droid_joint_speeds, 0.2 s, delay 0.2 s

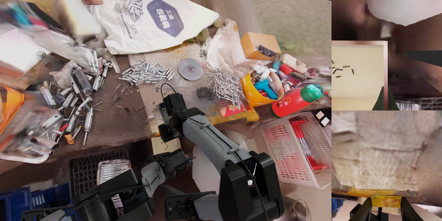R joints 14 101 54 -42 0 -4, 279 -158 13, 3 1 -100, 32 -95 0, 43. L joints -67 129 63 -2 6 14, 153 -171 -89, 4 -38 -92, -99 -13 1, 3. Camera 150 1 700, 31 -21 -93, -6 -98 20

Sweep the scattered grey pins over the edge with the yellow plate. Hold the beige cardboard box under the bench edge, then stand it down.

[0.01, -0.13, 0.08, -0.21, 0.01, 0.01, 0.64, 0.00, 0.00, 0.00, 0.00, 0.00, 0.00, 1.00]
